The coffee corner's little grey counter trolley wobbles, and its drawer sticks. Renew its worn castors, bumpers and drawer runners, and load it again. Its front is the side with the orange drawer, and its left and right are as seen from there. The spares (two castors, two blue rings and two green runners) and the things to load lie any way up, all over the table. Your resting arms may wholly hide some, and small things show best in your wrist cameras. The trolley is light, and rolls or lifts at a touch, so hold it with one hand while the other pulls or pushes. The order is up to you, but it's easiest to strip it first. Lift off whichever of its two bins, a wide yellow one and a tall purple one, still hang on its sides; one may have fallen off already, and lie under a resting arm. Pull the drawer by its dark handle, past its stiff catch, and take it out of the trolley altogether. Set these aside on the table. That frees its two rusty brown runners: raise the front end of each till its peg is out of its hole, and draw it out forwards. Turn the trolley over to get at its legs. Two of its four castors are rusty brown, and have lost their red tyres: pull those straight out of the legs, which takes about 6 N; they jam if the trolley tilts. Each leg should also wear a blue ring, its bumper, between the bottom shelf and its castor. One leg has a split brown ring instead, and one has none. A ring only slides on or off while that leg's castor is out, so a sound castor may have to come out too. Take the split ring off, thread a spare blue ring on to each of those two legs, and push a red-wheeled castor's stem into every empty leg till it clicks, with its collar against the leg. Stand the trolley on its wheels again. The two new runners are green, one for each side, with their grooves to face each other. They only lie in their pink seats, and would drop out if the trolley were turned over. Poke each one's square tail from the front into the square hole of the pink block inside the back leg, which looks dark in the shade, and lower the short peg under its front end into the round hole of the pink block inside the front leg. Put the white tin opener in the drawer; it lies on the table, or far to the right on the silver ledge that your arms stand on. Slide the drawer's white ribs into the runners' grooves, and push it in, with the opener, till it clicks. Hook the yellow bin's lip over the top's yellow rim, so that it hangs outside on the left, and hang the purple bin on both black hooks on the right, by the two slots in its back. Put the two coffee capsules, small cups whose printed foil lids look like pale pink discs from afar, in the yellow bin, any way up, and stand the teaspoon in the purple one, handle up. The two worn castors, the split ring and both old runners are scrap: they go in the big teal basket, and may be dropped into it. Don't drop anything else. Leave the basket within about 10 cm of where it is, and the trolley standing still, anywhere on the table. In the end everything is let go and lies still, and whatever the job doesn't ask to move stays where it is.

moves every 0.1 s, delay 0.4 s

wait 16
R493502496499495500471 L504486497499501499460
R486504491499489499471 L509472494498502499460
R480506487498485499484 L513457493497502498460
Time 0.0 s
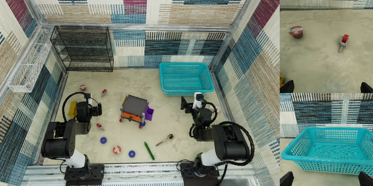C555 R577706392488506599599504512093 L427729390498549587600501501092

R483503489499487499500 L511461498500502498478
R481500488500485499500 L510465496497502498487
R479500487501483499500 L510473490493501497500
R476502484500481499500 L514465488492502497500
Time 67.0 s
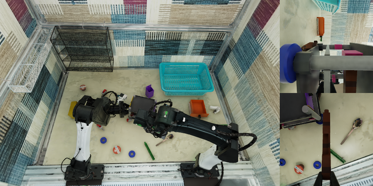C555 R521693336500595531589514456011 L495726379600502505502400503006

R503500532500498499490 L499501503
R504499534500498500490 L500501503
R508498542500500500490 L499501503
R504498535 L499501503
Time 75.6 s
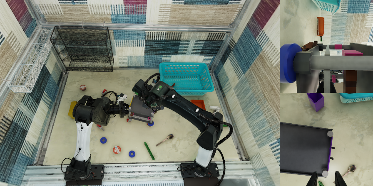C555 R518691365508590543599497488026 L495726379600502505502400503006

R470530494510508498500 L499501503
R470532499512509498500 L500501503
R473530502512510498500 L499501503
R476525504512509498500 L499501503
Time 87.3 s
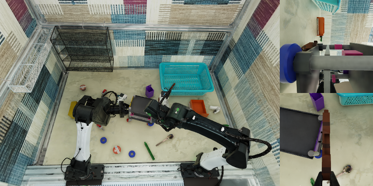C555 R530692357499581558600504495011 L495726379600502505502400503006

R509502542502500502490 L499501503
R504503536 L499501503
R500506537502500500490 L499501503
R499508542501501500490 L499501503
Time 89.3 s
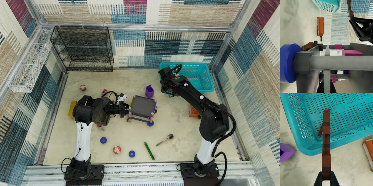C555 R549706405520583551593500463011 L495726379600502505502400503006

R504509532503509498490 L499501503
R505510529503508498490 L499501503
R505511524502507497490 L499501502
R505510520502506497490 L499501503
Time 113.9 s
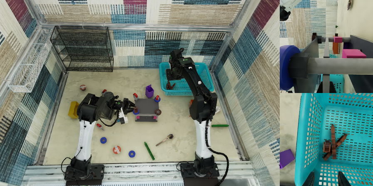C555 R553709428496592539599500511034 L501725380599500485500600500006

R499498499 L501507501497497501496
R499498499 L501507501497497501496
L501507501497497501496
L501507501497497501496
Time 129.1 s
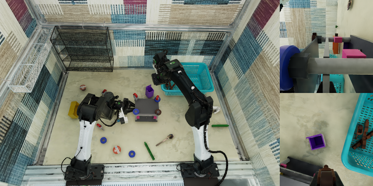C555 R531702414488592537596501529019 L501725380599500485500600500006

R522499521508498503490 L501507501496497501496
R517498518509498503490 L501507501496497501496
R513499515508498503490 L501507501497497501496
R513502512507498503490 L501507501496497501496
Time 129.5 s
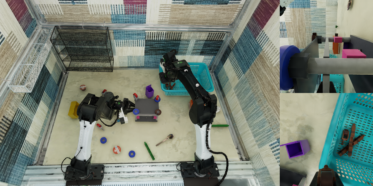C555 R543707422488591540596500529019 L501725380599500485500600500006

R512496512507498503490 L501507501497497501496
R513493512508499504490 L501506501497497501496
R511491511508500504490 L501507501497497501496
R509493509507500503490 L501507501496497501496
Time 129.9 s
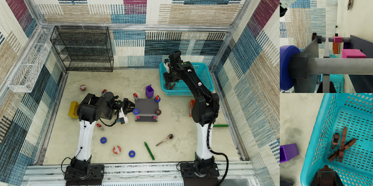C555 R548711425488590542595499530019 L501725380599500485500600500006

R508490508507500503490 L501507501497497501496
R508488509507500503490 L501507501497497501496
R509489508506500503490 L501506501497497501496
R508489506506500503490 L501507501496497501496
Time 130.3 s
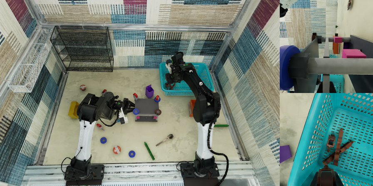C555 R551714427487589543595499531019 L501725380599500485500600500006

R505489505505500503490 L501507501496497501496
R503489503505500503516 L501507501497497501496
R502488503505500503516 L501507501497497501496
R502488503505500503514 L501507501497497501496
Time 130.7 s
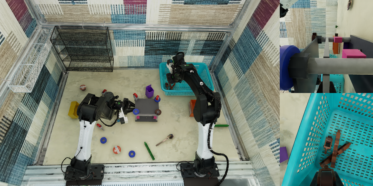C555 R553714429487588545595498531019 L501725380599500485500600500006

R503488502504500503500 L501507501497497501496
R503487502504500503500 L501507501497497501496
R502485502504501503500 L501507501497497501496
R501488502504500502500 L500507501496497501496
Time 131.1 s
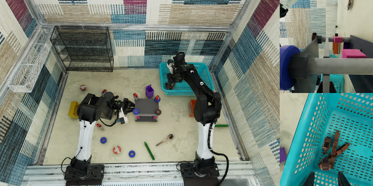C555 R553715429487588545595498531034 L501725380599500485500600500006

R499494501 L501507501496497501496
L501506501497497501496
R500505499 L501507501497497501496
R500505499 L501507501496497501496
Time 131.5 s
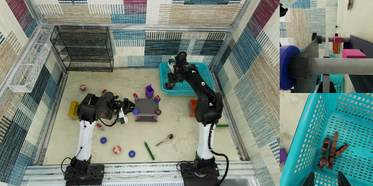C555 R554711430485586549595499531034 L501725380599500485500600500006

R500504499 L501507501496497501496
R500503500 L501507501497497501496
R500503500 L501507501496497501496
R500503500 L501507501496497501496
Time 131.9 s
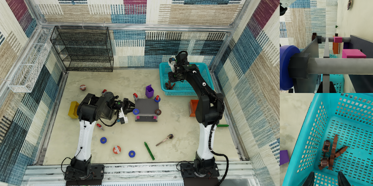C555 R554711430484585550595500531034 L501725380599500485500600500006

R500503500 L501507501497497501496
R500503500 L501506501497497501496
R500503500 L501507501496497501496
R500503500 L501507501496497501496
R500503500 L501507501497497501496
R500503500 L501507501496497501496
R500503500 L501507501496497501496
R489497492498498499506 L501507501496497501496
R477491484498495499506 L501506501497497501496
R469484478497493498500 L501507501497497501496
R471482481499494499500 L501507501496497501496
R472474480500494499500 L501507501496497501496
R474468479501494499500 L501507501497497501496
R472461476502494498500 L501507501497497501496
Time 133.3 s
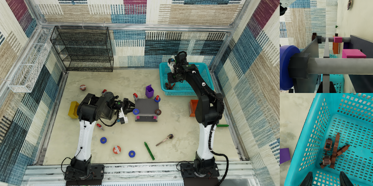C555 R550712427483587546594500534039 L501725380599500485500600500006

R466457473503493499500 L501506501497497501496
R466456471503492499500 L501507501497497501496
R468459471502493499500 L501507501496497501496
R470462472501494498500 L501507501497497501496
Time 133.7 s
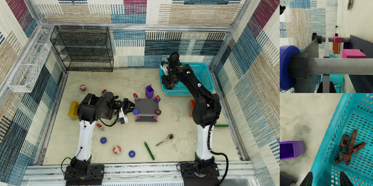C555 R540710421481589541591501542039 L501725380599500485500600500006

R471466471500494498500 L501507501497497501496
R470469470500494498500 L501507501496497501496
R470477468498494498500 L501507501496497501496
R469483468498494497500 L501507501497497501496
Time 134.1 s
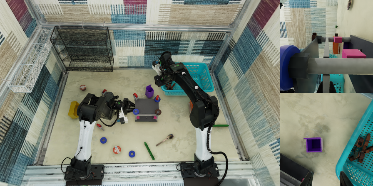C555 R528702414477589539586499551039 L501725380599500485500600500006

R469487469497494497500 L501507501497497501496
R469499471497494496500 L501506501497497501496
R470511473496494496500 L501507501496497501496
R474520475496495496500 L501507501496497501496
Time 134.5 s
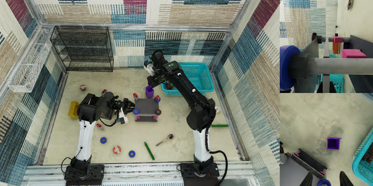C555 R516693405474589537581499559039 L501725380599500485500600500006

R481520482496497496500 L501507501496497501496
R487523488497499496500 L501507501497497501496
R490519494499500498500 L501507501497497501496
R492521495 L501507501496497501496
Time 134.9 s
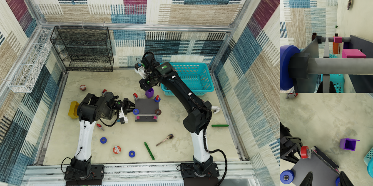C555 R505692396471590534575499567039 L501725380599500485500600500006

R491517496501500499500 L501507501496497501496
R491509497 L501507501496497501496
R491504498503500501500 L501507501497497501496
R493501498 L501507501497497501496
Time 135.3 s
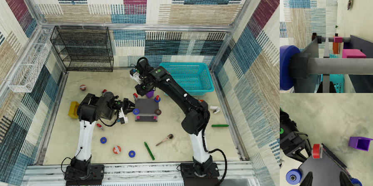C555 R502699392474592529573499569039 L501725380599500485500600500006

R494500498503500501500 L501507501496497501496
R494501497 L501506501496497501496
R495498497 L500507501497497501496
R496495498 L501507501497497501496
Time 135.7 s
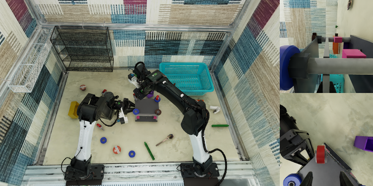C555 R500704391474592528572499570039 L501725380599500485500600500006

R498493499 L501507501497497501496
R499493499 L501507501496497501496
R500493499 L501507501497497501496
R500494498 L501507501497497501496
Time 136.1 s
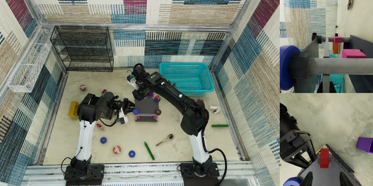C555 R499706390473592528571499570039 L501725380599500485500600500006

R500493498 L501507501496497501496
R500492498 L501507501496497501496
R500491499 L501507501497497501496
R500493500 L501507501497497501496
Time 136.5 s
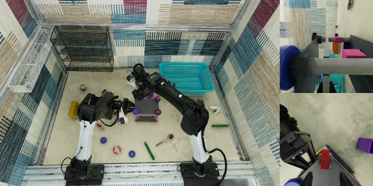C555 R499706391474592528572499570039 L501725380599500485500600500006

R500498500 L501507501496497501496
L501507501496497501496
R500503500 L501507501497497501496
R500502500 L501507501497497501496
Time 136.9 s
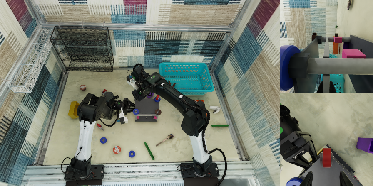C555 R499704390473591530572498570039 L501725380599500485500600500006

R500502500 L501507501496497501496
L501507501496497501496
R500502500 L501507501497497501496
R500502500 L501507501497497501496
L501507501496497501496
L501506501497497501496
R499509503499497500500 L501507501497497501496
R497514506499496500500 L501507501496497501496
R497517508499495500500 L501507501496497501496
R496519509499494501500 L501507501496497501496
R496521507498495501500 L501507501497497501496
R497523507497496500500 L501507501496497501496
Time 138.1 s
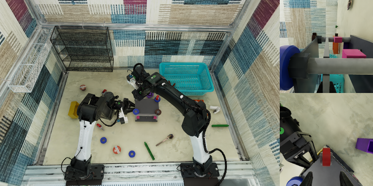C555 R498704390473591530571498570039 L501725380599500485500600500006

R496522507497497500500 L501507501496497501496
R495522507497497500500 L501507501497497501496
R496523507497497500500 L501507501497497501496
R497522506497498500500 L501507501496497501496
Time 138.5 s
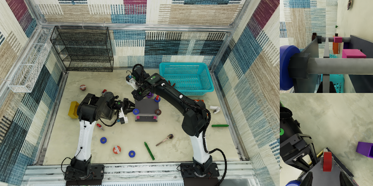C555 R497706391471591531569498573039 L501725380599500485500600500006

R499519505497498499500 L501507501496497501496
R499517504497499499500 L501507501497497501496
R500516504497499499500 L501507501497497501496
R500515504497499500500 L501507501496497501496
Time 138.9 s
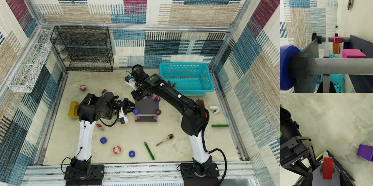C555 R496708392470590530568498574039 L501725380599500485500600500006

R500515503497499499500 L501507501497497501496
R500513503497499499500 L501507501497497501496
R500509501 L501507501496497501496
L501507501496497501496
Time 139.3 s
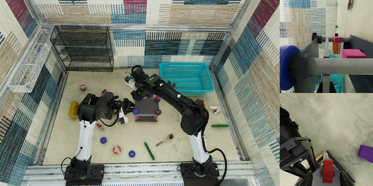C555 R496709392470590530568498574039 L501725380599500485500600500006

R499496500 L501506501497497501496
R500495500 L501506501497497501496
R500495500 L501507501496497501496
R500495500 L501507501496497501496
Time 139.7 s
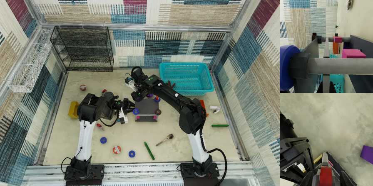C555 R496714393471592527567499574039 L501725380599500485500600500006

R500496500 L501507501496497501496
R500496500 L501507501497497501496
R500496500 L501507501497497501496
R500496500 L501507501496497501496
R500496500 L501507501496497501496
R500496500 L501507501496497501496
R501497500 L501507501497497501496
R501498500 L501507501496497501496
L501507501496497501496
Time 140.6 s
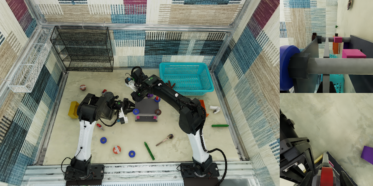C555 R496713393470592527567500574039 L501725380599500485500600500006

L501507501496497501496
L501507501497497501496
L501507501496497501496
L501507501496497501496
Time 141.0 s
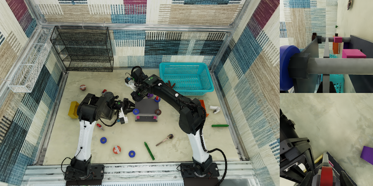C555 R496713393470592527567500574039 L501725380599500485500600500006

L501506501497497501496
L501507501497497501496
L501507501497497501496
L501507501496497501496
L501507501496497501496
L501507501497497501496
L501507501497497501496
L501507501496497501496
L501507501496497501496
L501507501496497501496
L501507501497497501496
R500499500500500500461 L501507501497497501496
R500499500501500500461 L501507501496497501496
R500499500500500500481 L501507501497497501496
R501500501501500500481 L501507501496497501496
R501500501501500500481 L501507501496497501496
L501506501497497501496
L501507501497497501496
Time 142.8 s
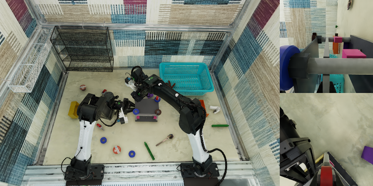C555 R496713393470591527567501575019 L501725380599500485500600500006

L501507501496497501496
L501507501496497501496
L501506501497497501496
L501507501496497501496
L500507501496497501496
L501507501496497501496
L501507501496497501496
L501507501497497501496
L501507501496497501496
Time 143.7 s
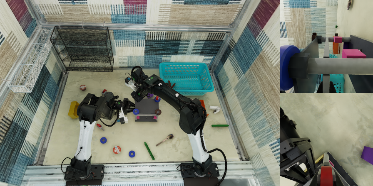C555 R496713393469591527566500575019 L501725380599500485500600500006

L501507501496497501496
L500507501496497501496
R500495500 L501507501497497501496
R501490499 L501507501496497501496
R501485499 L501507501496497501496
R501480499 L500507501496497501496
R500476499 L500507501496497501496
R500476499 L500507501496497501496
R500480499 L500507501496497501496
R500485497 L500507501496497501496
R500494495497500498490 L500507501496497501496
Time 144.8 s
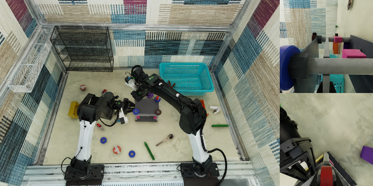C555 R496709393469591527566500575019 L501724380599500485500600501006

R500502495496500497490 L500507501496497501496
R500508495496500497490 L500507501496497501496
R499510496496500498490 L500507501496497501496
R497511497496499498490 L500507501496497501496
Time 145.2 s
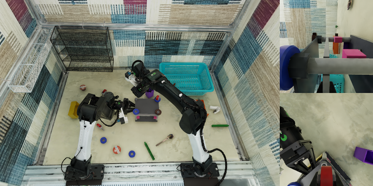C555 R496700394468589531567499574019 L501724380599500485500600501006

R497511497496499498490 L500507501496497501496
R497510498497499498490 L500507501496497501496
R496510499497500499490 L500507501496497501496
R497510499 L500507501496497501496
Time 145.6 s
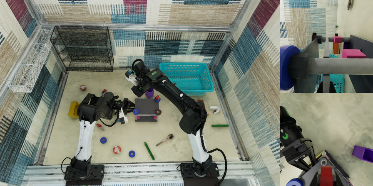C555 R497700393469590530567498574019 L501724380599500485500600501006

R498507499 L500507501496497501496
R498502499 L500507501496497501496
R499498500 L500507501496497501496
R499498500 L500507501496497501496
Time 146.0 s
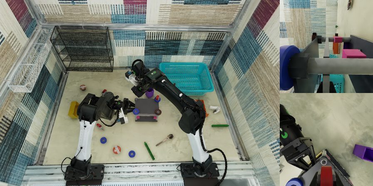C555 R497702393470591528567499574019 L501724380599500485500600501006

R499498500 L500507501496497501496
R499498500 L500507501496497501496
R499498500 L500507501496497501496
L500507501496497501496
L500507501496497501496
L500507501496497501496
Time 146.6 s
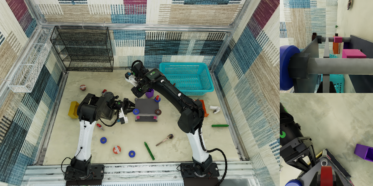C555 R497702393471592527567499574019 L501724380599500485500600501006

L500507501496497501496
R500496485 L500507501496497501496
R501493471 L500507501496497501496
R502491464 L500507501496497501496
R501485459503499501490 L500507501496497501496
R501481464506500503490 L500507501496497501496
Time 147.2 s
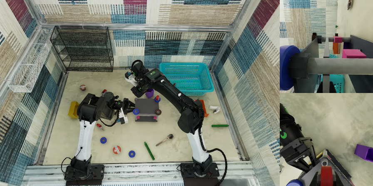C555 R496702393470591527567500574019 L501724380599500485500600501006

R503486469506502503490 L500507501496497501496
R502490480505502502490 L500507501496497501496
R501495486505502502490 L500507501496497501496
R502499489505502501490 L500507501496497501496
